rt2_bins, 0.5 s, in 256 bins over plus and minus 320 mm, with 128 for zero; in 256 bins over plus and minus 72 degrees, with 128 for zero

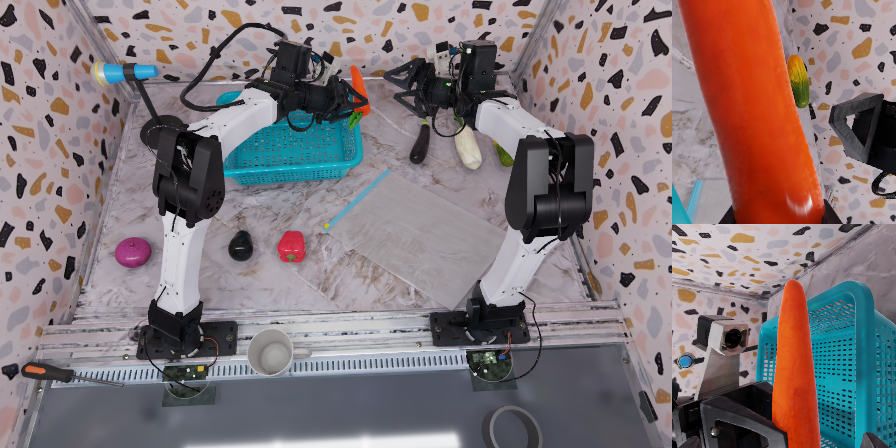R 480 -153 223, 52 80 -31, 10 -42 -90, 70. L 468 -74 181, 19 -89 -41, -20 -45 87, 35. Camera -187 8 842, 47 -2 -88, -4 -100 0

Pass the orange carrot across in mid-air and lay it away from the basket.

0 128 128 128 128 128 127 56 128 128 128 128 129 128 185
